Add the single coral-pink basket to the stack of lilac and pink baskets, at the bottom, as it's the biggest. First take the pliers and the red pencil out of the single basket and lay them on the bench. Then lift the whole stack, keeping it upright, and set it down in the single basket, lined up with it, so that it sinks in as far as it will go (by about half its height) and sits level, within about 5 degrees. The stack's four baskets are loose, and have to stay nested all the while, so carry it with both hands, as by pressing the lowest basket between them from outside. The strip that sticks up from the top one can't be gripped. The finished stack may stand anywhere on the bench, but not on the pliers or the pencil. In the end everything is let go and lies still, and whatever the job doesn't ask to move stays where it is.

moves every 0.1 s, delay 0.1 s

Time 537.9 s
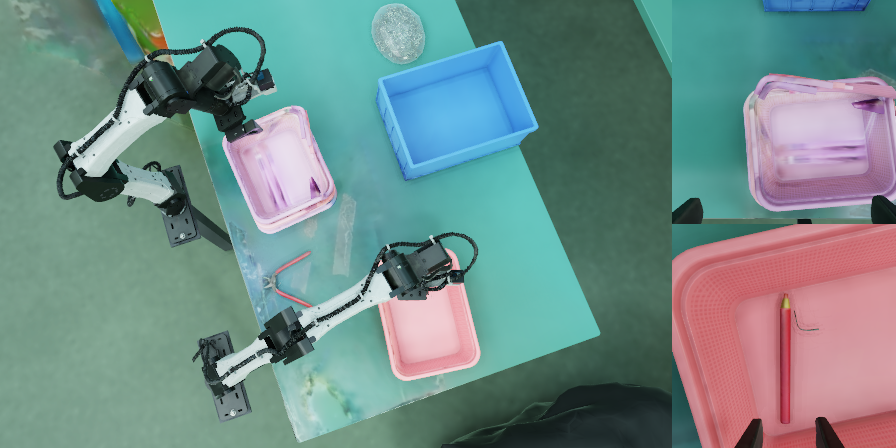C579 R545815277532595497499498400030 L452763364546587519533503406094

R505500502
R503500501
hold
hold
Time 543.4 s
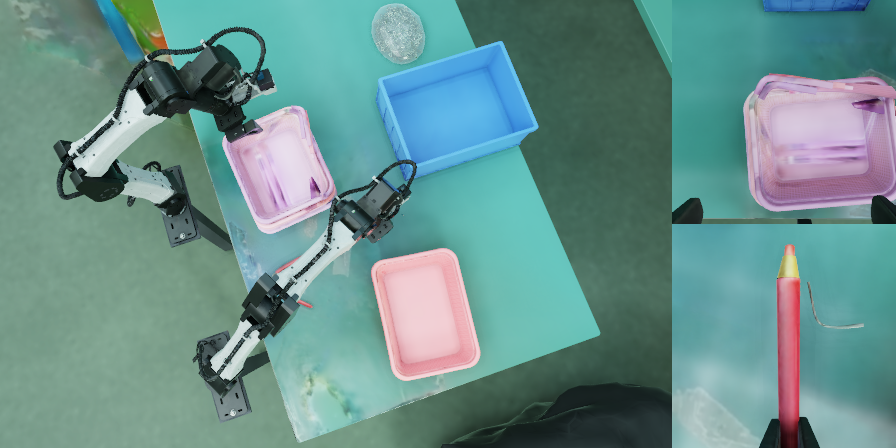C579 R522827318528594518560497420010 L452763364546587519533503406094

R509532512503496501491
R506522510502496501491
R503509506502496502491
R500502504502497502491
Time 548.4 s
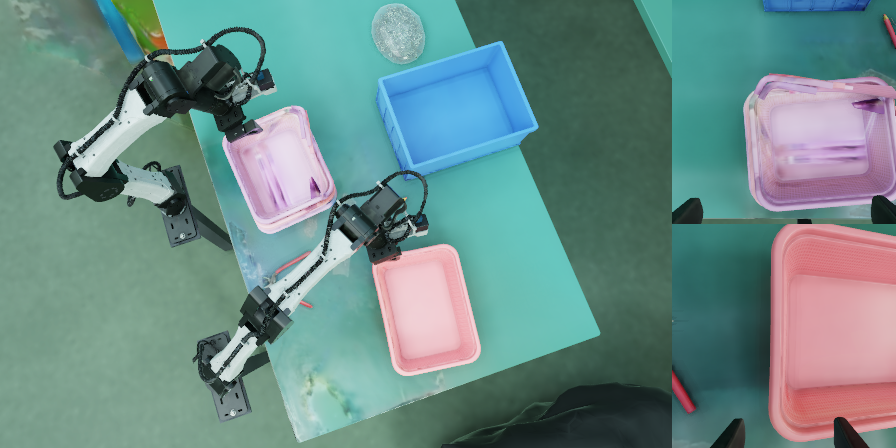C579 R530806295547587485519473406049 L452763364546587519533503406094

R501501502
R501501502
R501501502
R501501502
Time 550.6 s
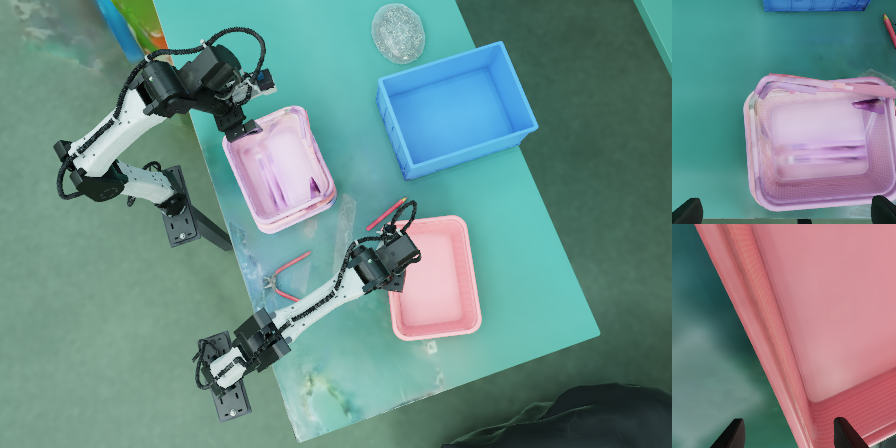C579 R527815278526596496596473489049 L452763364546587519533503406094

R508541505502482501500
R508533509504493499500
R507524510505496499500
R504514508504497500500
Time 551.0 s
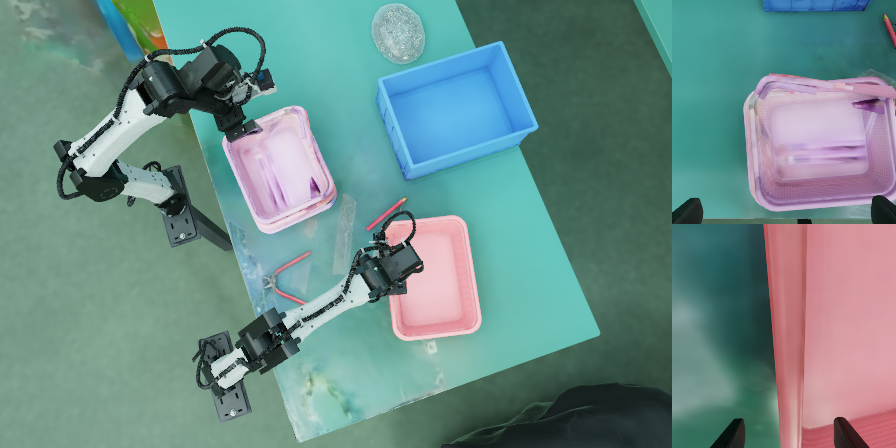C579 R529824277524597498597476509049 L452763364546587519533503406094

R501509506504498501500
R499508505503498502500
R498509504503498502500
R498508504503498502500
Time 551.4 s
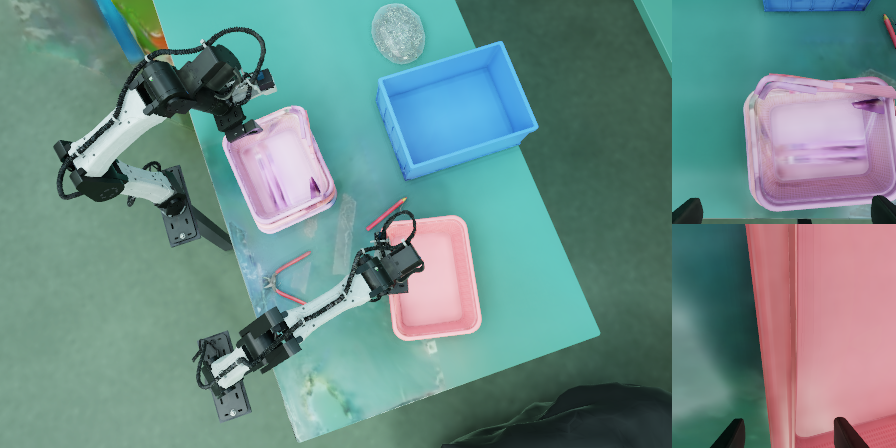C579 R530825277526597499596474509049 L452763364546587519533503406094

R498508504503498502500
R497508502502498502500
R497507501
R499505500
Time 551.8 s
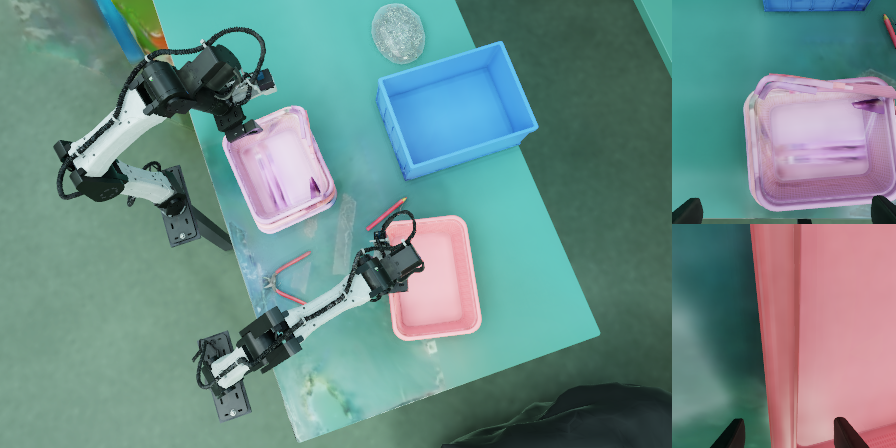C579 R529826278525597502596475510049 L452763364546587519533503406094

hold
hold
hold
hold
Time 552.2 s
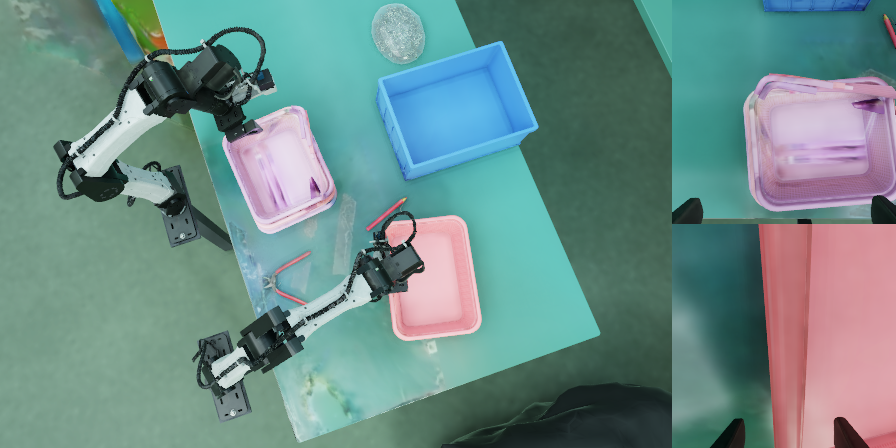C579 R529827279524597502596476510049 L452763364546587519533503406094

hold
R499499499500501500460
R499499499500501500460
R499499499500501500470
R499499499500500500487
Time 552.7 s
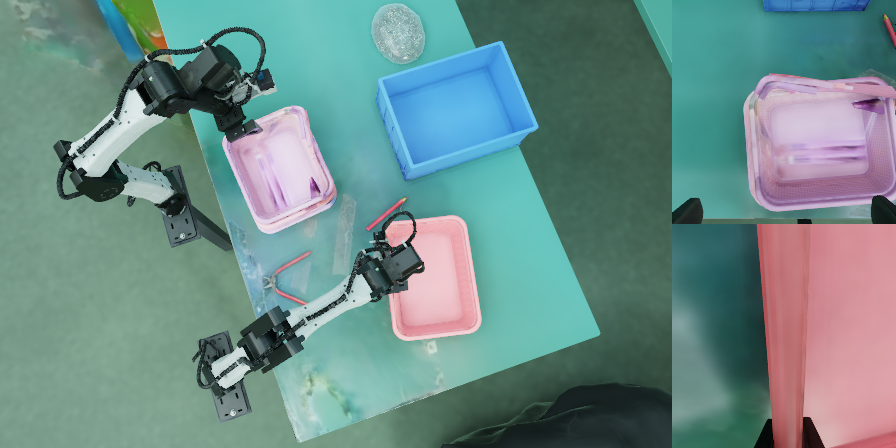C579 R529827279524597502596476510014 L452763364546587519533503406094

R499499499500500500487
R499499499500500500487
R497494498
R495488496
R484483489
R475478483500498500490
R463478475500495500490
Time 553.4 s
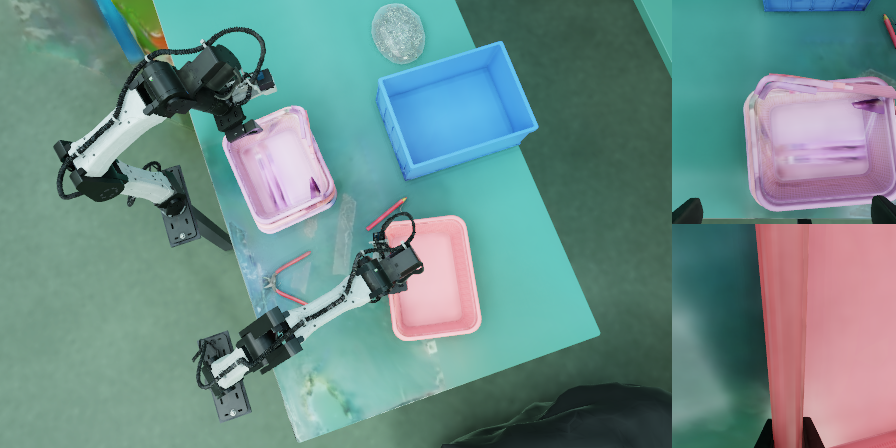C579 R528827278525597503596475511014 L452763364546587519533503406094

R456480471500493501490
R454486470500490501490
R457489472500488501490
R459491474500488500490
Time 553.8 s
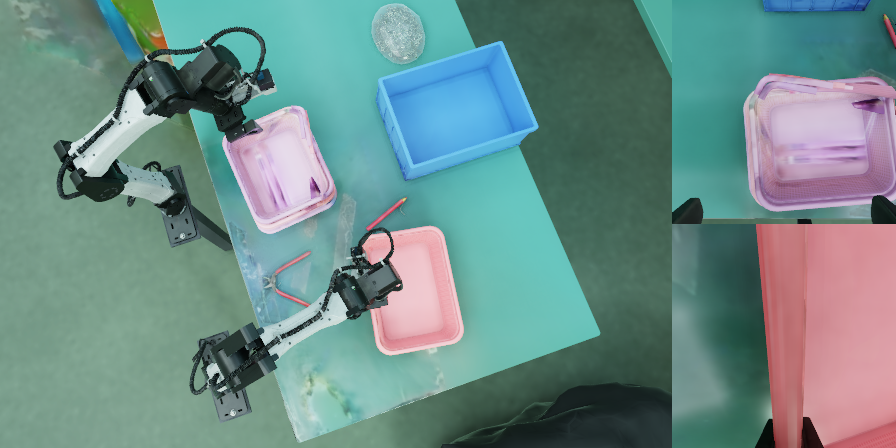C579 R515825269524597504595475517013 L452763364546587519533503406094

R459493475501488500490
R465498480501491500490
R472502485501494500490
R482505492501496501490
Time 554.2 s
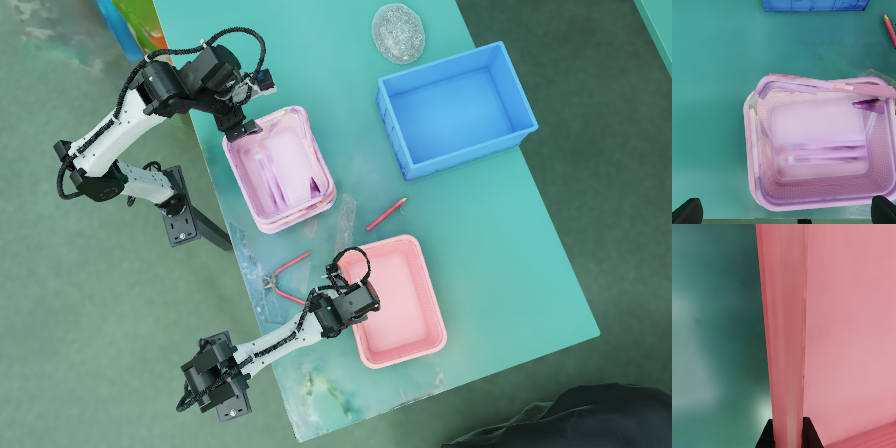C579 R504825260525597506593474525013 L452763364546587519533503406094

R486507495500497502490
R487504497500498503490
R487503497500499504490
R488502498500499504490
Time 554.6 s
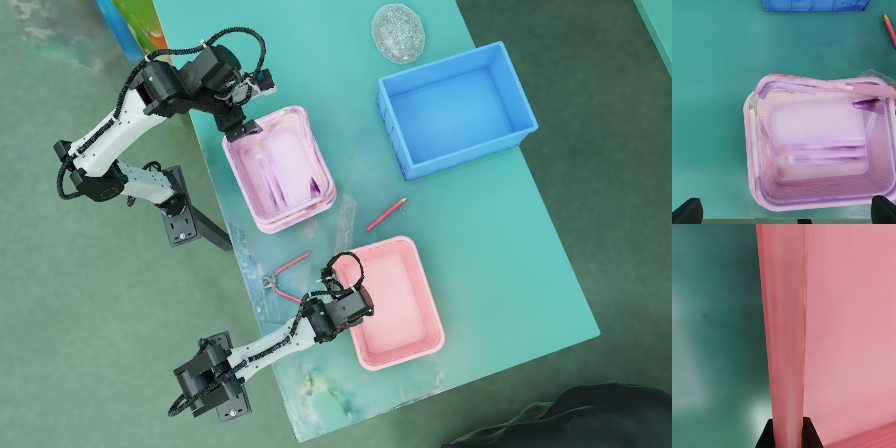C579 R503826259528596507592471526013 L452763364546587519533503406094

R488502498499499505490
R488502498499499505490
R488502498499499505490
R488502498499499505490
R488502498499499505490
R488502497499499505490
R488502497499499505490
R489502497499499505490
R490502498500500504490
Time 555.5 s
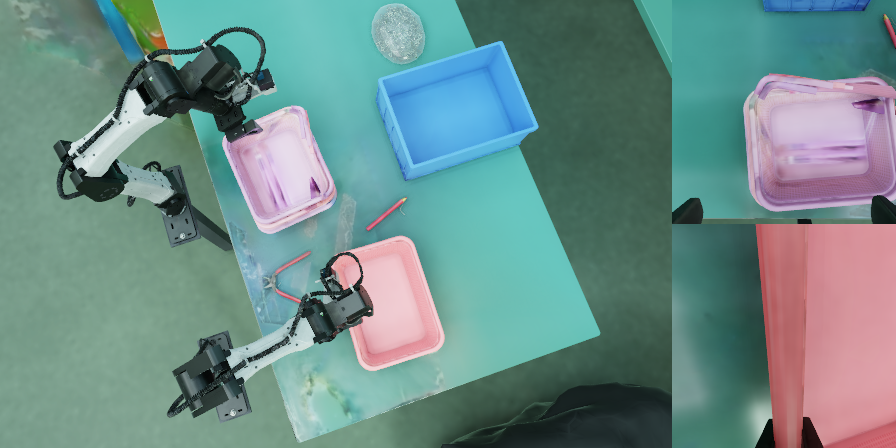C579 R503826259528596507592472527013 L452763364546587519533503406094

R491502498500500504490
R492503498500500503490
R494503499500500503490
R495503499
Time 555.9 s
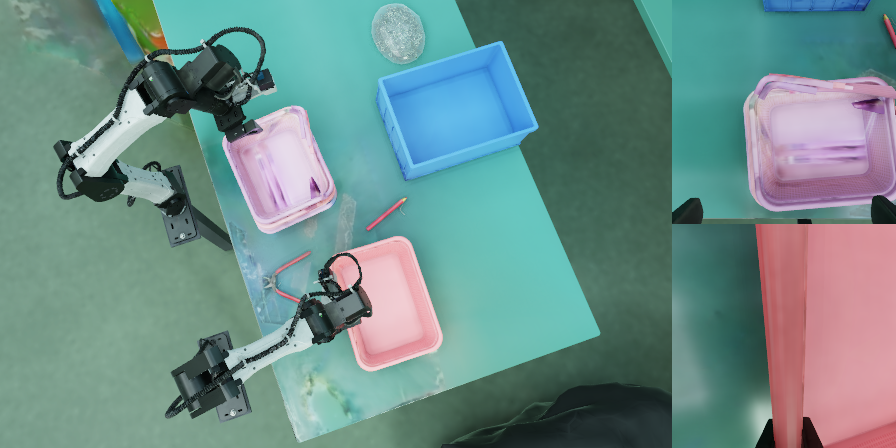C579 R502826259526596507592473528013 L452763364546587519533503406094

R496503499
R496503500
R496503500
R496503500
R496503500
R496503500
R496503499
R496503499
R496503500
R496503500500500502532
R496503499500501502532
R503500499499501499524
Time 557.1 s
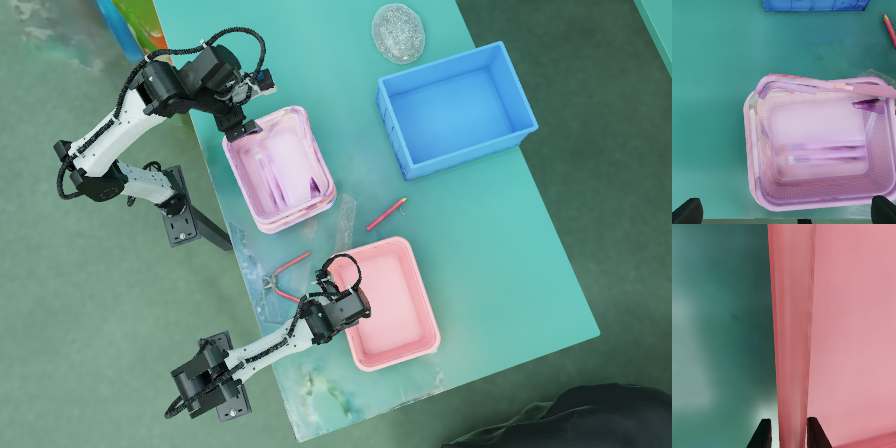C579 R497828258520598508594479528032 L452763364546587519533503406094

R520493503499501491500
R525491503500501489500
R525491503500501489500
R521472509500503490500 L498507503499500500500
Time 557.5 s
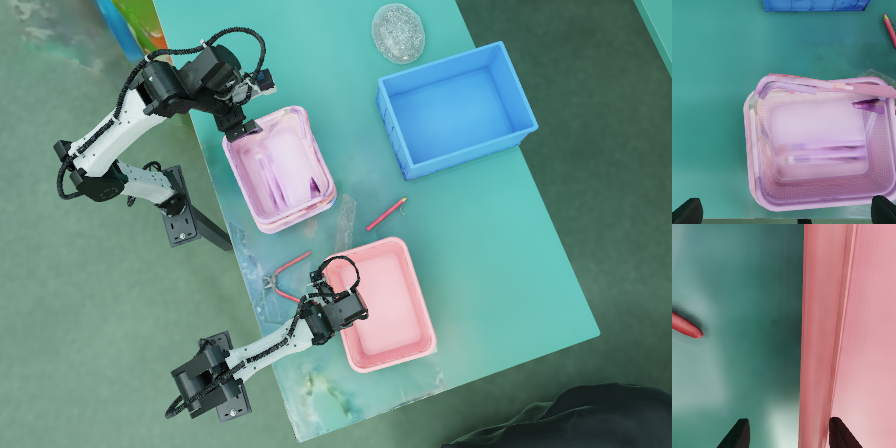C579 R494829258515599508595484528044 L452763364546587519533503406094

R515453516501504490500 L495514506498500500500
R499441534505514495500 L492524510496499501500
R481438549509524499500 L491527511495500499500
R473451556514537502512 L491529513493501498500
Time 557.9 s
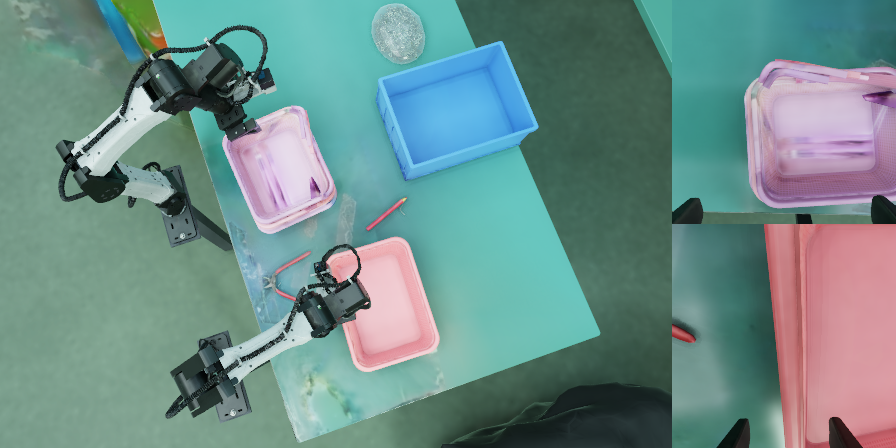C579 R495819264517598508596482521044 L449770367541590516536501407094

R471467554518548505512 L491532514491502497500
R474479548520553507519 L491534514490502497500
R478480549523555508514 L492537513489503497500
R482476554525554506520 L494538513488503497500
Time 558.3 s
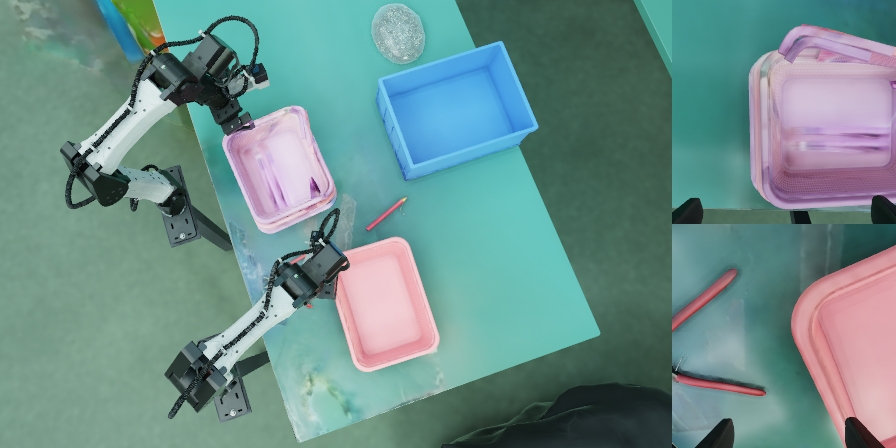C579 R484812279513599511598489481065 L443782373539592509540492409094

R483474558526554506513 L495540514487503497500
R483473563527553505517 L496540514488503498500
R483472567528553505511 L495538512489504498500
R484472572528550504507 L497530509492504497500
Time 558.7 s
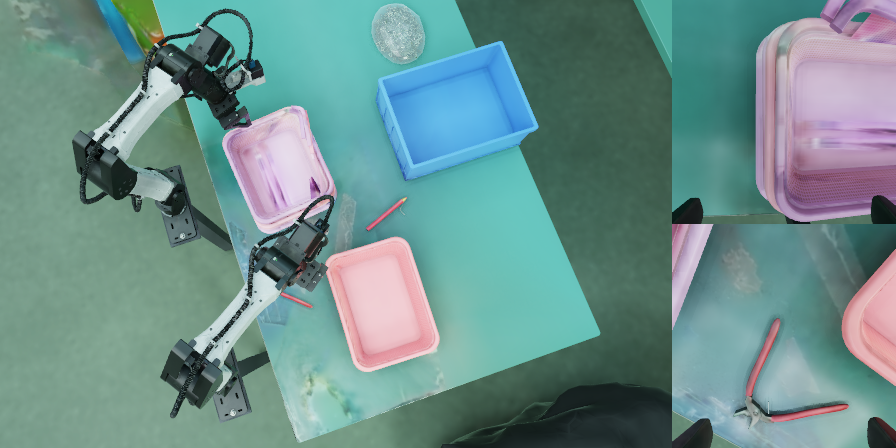C579 R474810291511598517577502436088 L439795378537593499542482411094

R485472574528548503500 L498525506494504497500
R494475560523535500500 L500516502496503496500
R503477545518524497500 L502510499497503497500
R513478531514515494500 L502505497497503497500
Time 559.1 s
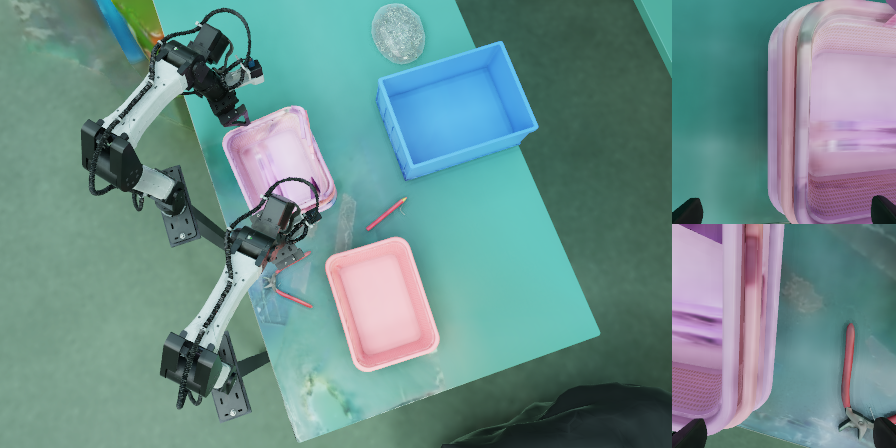C579 R464808306512596526547518413092 L438802382538593495541478412094

R516479525512509492500 L502504496497502498500
R514480523511505492500 L502504495496502498500
R513481522511502491500 L501504495496501498500
R513481522511501491500 L501504495496501498500
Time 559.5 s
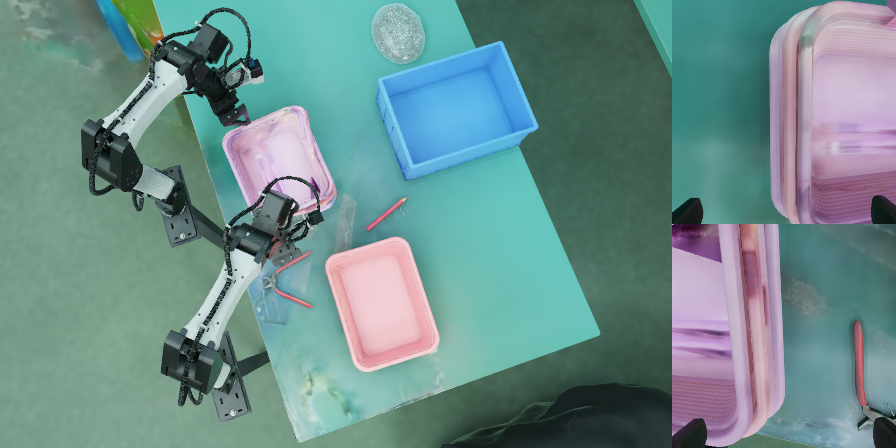C579 R465807308513596526537520409092 L438802382539592495540478411094

R513481521511501491500 L501504495496501499500
R512482520510501492500 L501503496497501499500
R510484516508500493500 L500502497
R507488512506500495500 L499501498
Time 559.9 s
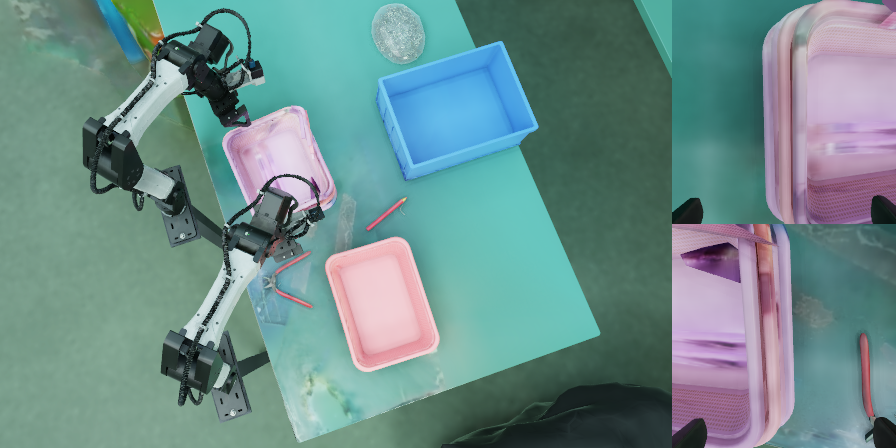C579 R467805311518594530538522410092 L438803381540591492539475411094

R504493506504500497500
R501497503
R500498500
R499499499
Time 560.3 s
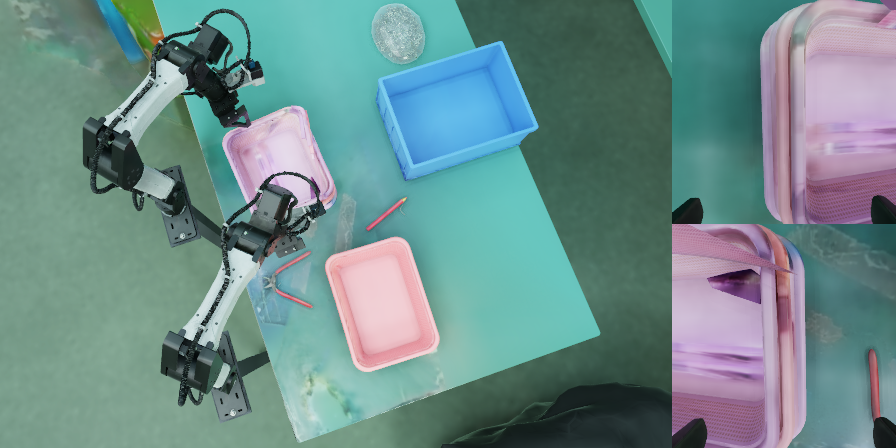C579 R468803314521591534538525411092 L438803381540591492539475411094

R498499498
R498499498
R498499497
R499499497
R499500498
R499500498
R499501498
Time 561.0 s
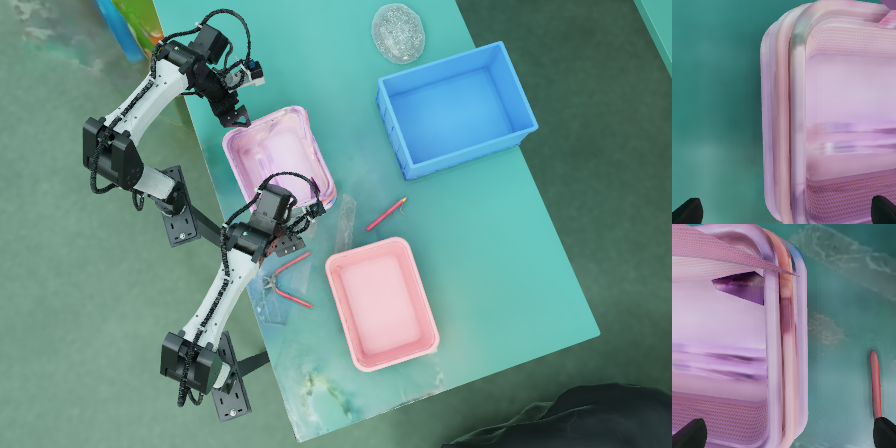C579 R468802314522591535538525411092 L438803381540591492539475411094

R499502498
R499502498
R502516505 L505515499
R505530512 L510530498
R509547520 L517545496
R513560527 L524550499
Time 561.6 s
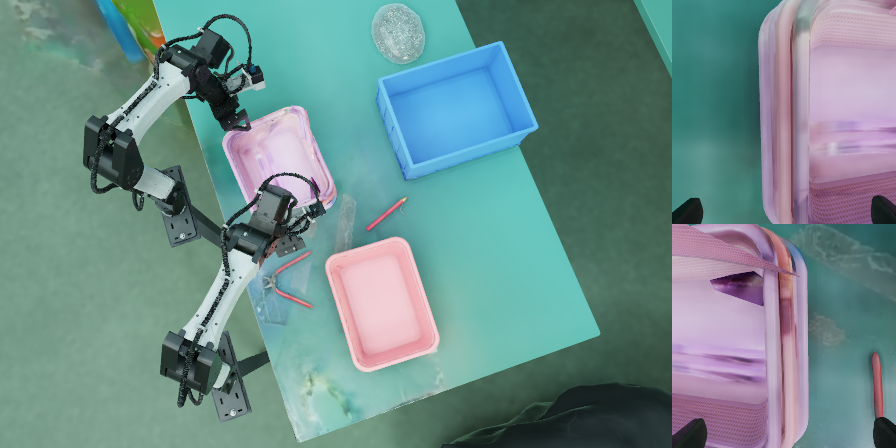C579 R469804315522591536538526411092 L438809379539591489539473412094

R513563526 L527544503503499499500
R513556523 L527537507505498498500
R510536518501500500490 L521521510506497498488
R509523513502500500490 L515510510506497498488
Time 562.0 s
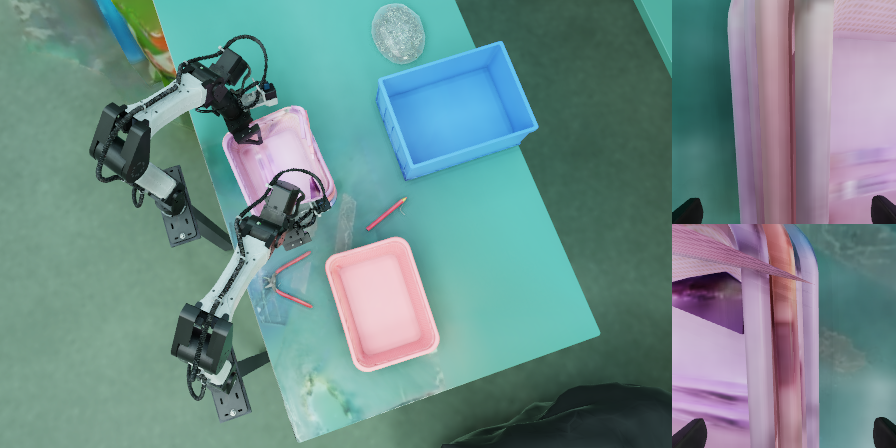C579 R471820320521592534538524411090 L444824377538591487538471412092

R506517508501500500472 L509503509505497499472
R504517504499500501477 L506502506503498500478
R503519501497500502488 L504502503502499501489
R503519500497500502500 L503502502
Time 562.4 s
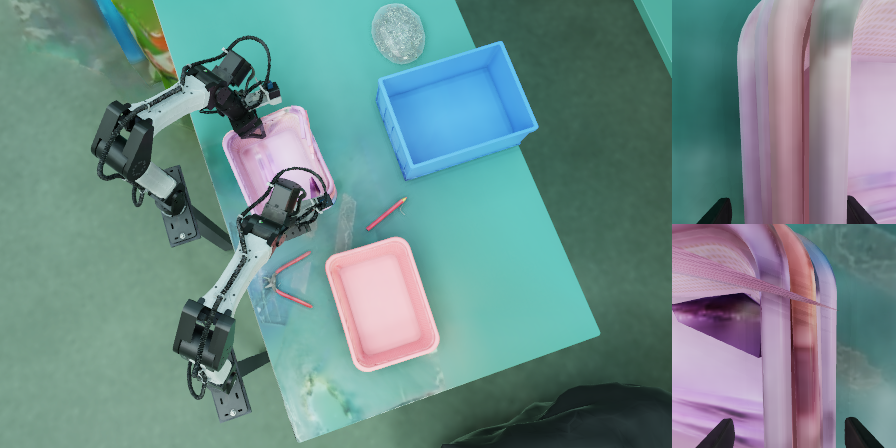C579 R472820323522590537539527412061 L446825379541591490538473412062

R503519500497500502500 L502502501
R502516500497499502500 L502502501
R501509500499499501460 L501501501501499501460
R501503500500499501460 L500501501501499501460
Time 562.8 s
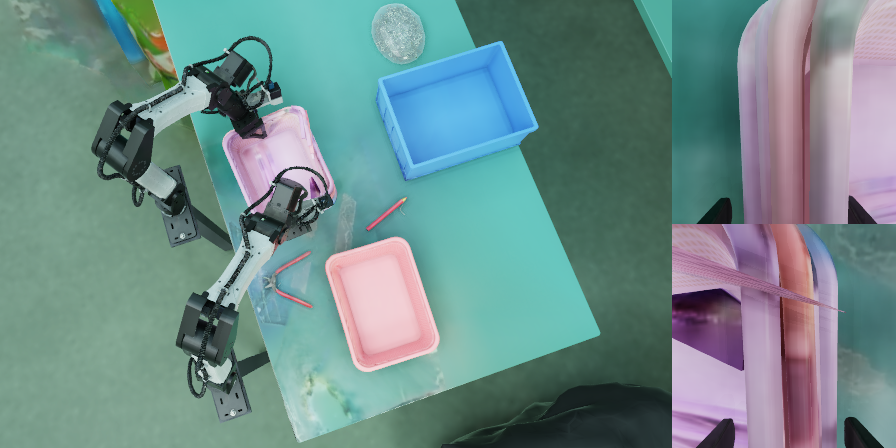C579 R472824323521591534538524411051 L447825379540591491539474412052

R501500500501499500460 L500501500500499501460
R500500501501499500460 L500501500500500501460
R500500501500499500460 L500501500500500501460
R500499501500500500460 L500501500500500501460
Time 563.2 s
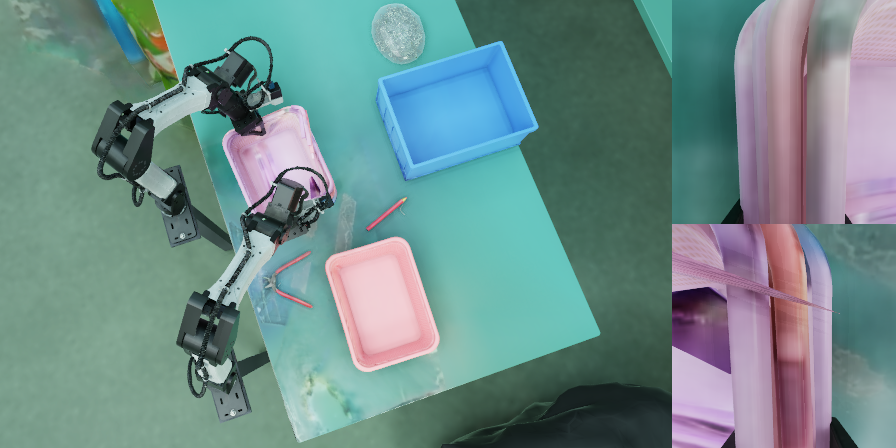C579 R473825323521592534539524411040 L447825379540591491539474412041

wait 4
R502484498 L502485497
R504469494 L504469495
R509447488 L510447489
R512426483 L514428485
R520418469501501497490 L523421471501501497490
R525418455500501497490 L528422458501501496490
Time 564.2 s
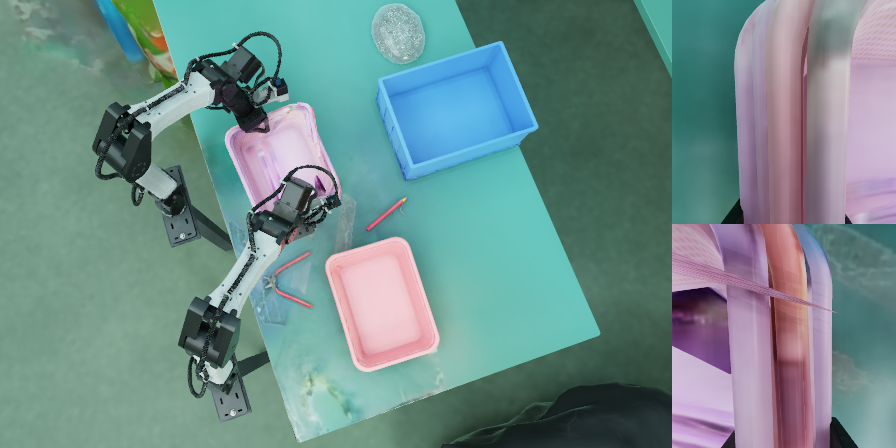C579 R477816321518592534537526411040 L451815377537592491539476411041

R530437441500501497490 L534441444500501497490
R534454435500501498490 L539459438
R535472434500502498490 L541475438501501498490
R536482438502502498490 L542483441502501497490
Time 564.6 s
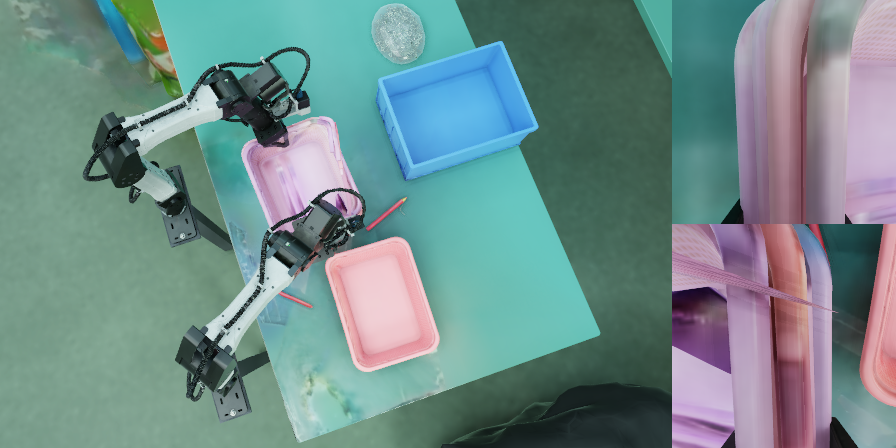C579 R490801303519593532535524409040 L466802360537592489537474411041

R537485443503503497490 L546485446503503496490
R540486444503504496490 L551487448503503496490
R542483445504504495490 L554485449503504495490
R542482445504504495490 L553484449503504494490
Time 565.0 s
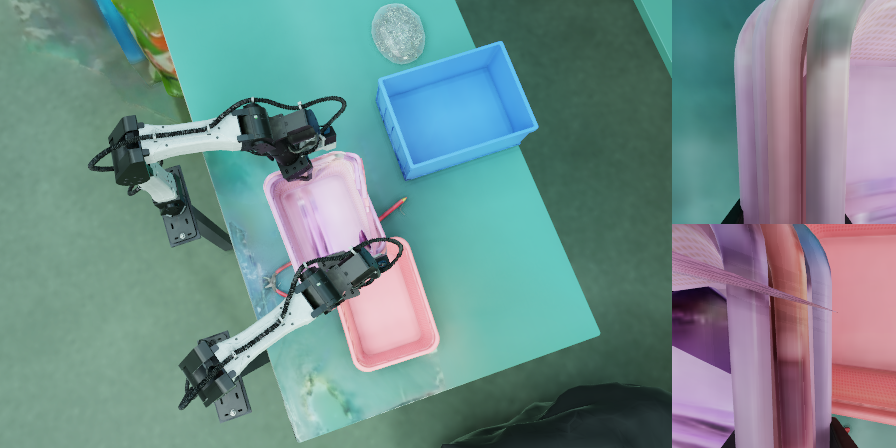C579 R503802282518593531532524408040 L480802339535593487536474410041

R543482446503504495490 L551485449503503495490
R543483448503503495490 L551486450502503495490
R546483451503502495490 L551486452502502496490
R545484453503501496490 L549487454503501496490
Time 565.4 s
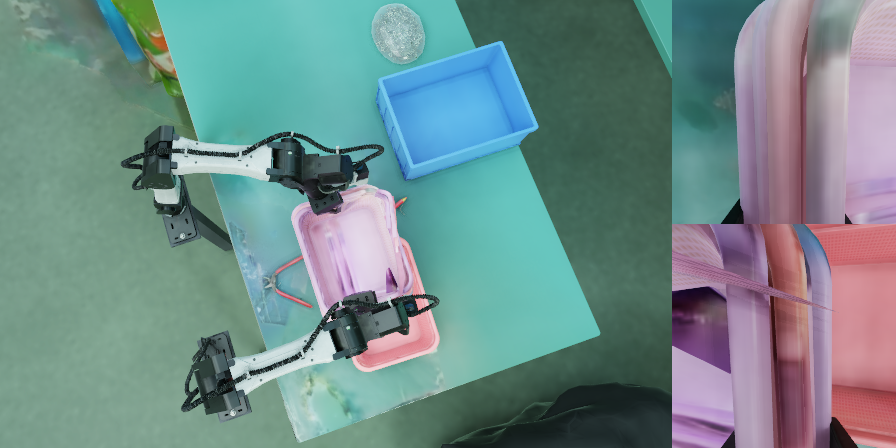C579 R517802261521593530528524407040 L497802319536592486530474408041

R539484459503500497490 L541487460502500497490
R532484466503500498490 L532487466502500498490
R517485482503500499490 L517488481
R507485494503500499490 L507487494
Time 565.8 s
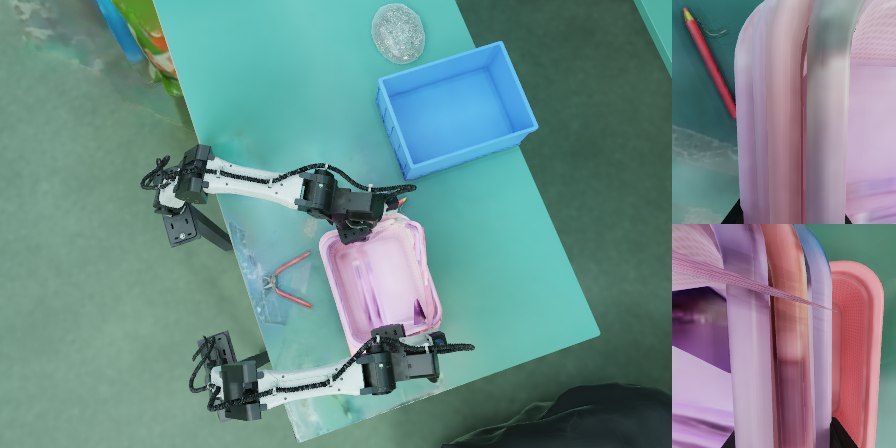C579 R531802244524592530527524407040 L512802303538591485528474408041

R499484502503500499490 L499487503
R499484506503500499490 L498486507
R500483506503500498490 L500487507
R501483505503500498490 L501488507502500498490
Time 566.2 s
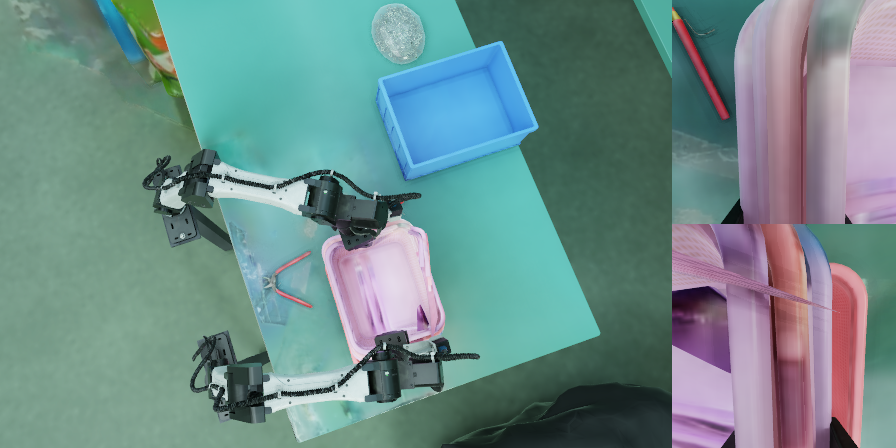C579 R531802242522593531526524407040 L513802301536592486528474408041

R501483505503501498490 L501488507502500498490
R501483506503500498490 L501488507502500498490
R500486505503501498490 L501490506
R499490505503501499490 L499494506
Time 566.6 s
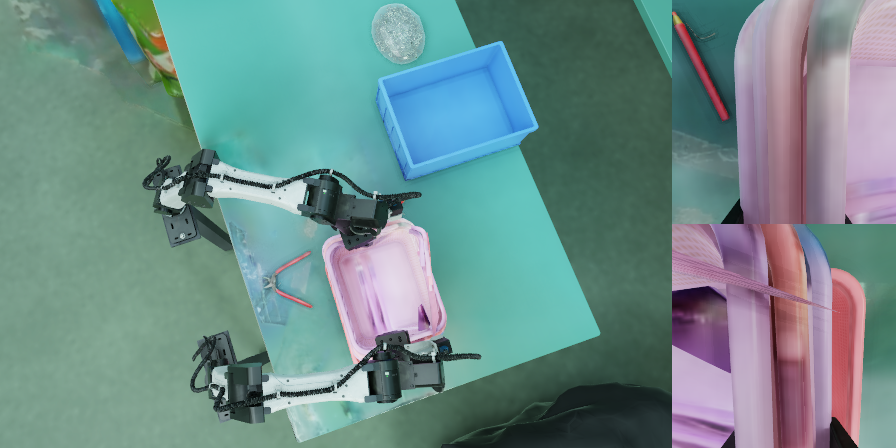C579 R532800243523592531527524407040 L513800302537592486528474408041

R498494504 L498498505
R498494504 L499498505
R498494504 L499498505
R498494504 L499498504
